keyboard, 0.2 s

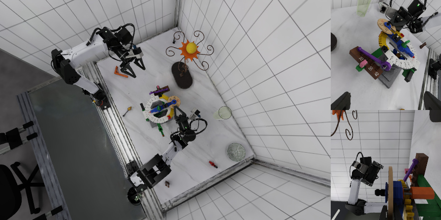R 60 794 153, -39 -2 92, -1 100 1, 7. L -153 731 350, 64 42 -64, -45 -47 -76, 90. Camera 976, 0 98 17, 100 0 0

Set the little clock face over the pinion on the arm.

R> d1 z13 L> x1
